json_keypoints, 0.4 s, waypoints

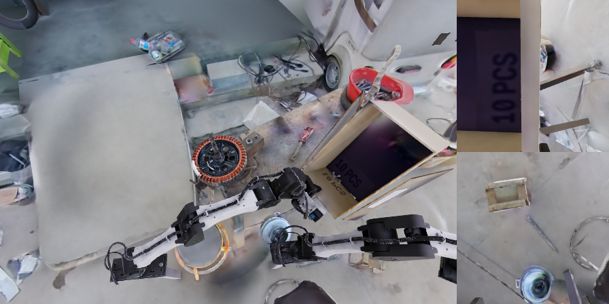R -102 -742 694, -6 -25 -97, -84 54 -9, 65. L 178 -384 754, 9 -91 -41, -21 38 -90, 6. Camera -96 -50 1529, 52 -3 -86, -9 -100 -2
{"right": {"points": [-94.4, -711.8, 809.7, -66.3, -765.1, 697.5, -137.7, -719.0, 690.1]}, "left": {"points": [166.7, -275.4, 803.6, 175.3, -379.4, 742.9, 180.7, -389.2, 766.0]}}

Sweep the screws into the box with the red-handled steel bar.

{"right": {"points": [-94.4, -711.8, 809.7, -65.9, -765.3, 697.6, -138.0, -718.8, 690.1]}, "left": {"points": [162.4, -264.9, 823.1, 182.6, -367.5, 763.3, 188.1, -374.8, 781.1]}}
